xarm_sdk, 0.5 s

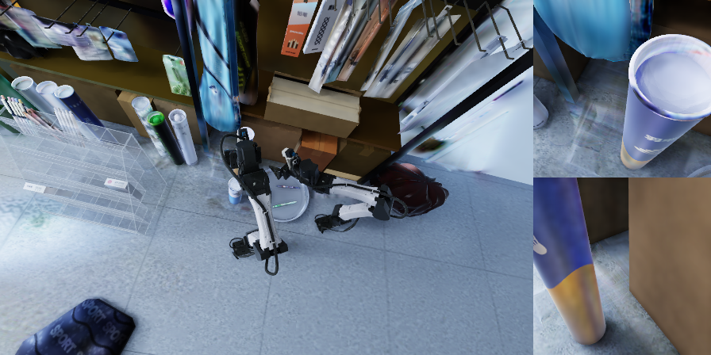R 313 41 259, 81 48 -35, 50 -87 -3, 92. L 323 226 411, 81 -7 -58, -9 -100 -1, 92. Camera -112 366 1193, 35 -24 -91, -29 -95 14
right.set_servo_cartesian([313.2, 41.5, 259.1, -175.6, -69.7, 25.8])
right.set_gripper_position(850)
left.set_servo_cartesian([322.9, 226.0, 410.7, -179.1, -54.4, -6.1])
left.set_gripper_position(850)

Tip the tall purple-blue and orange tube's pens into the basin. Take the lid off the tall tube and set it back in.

right.set_servo_cartesian([335.8, 104.1, 260.3, -178.9, -74.9, 31.7])
left.set_servo_cartesian([323.3, 203.9, 433.0, -180.2, -60.4, -4.3])
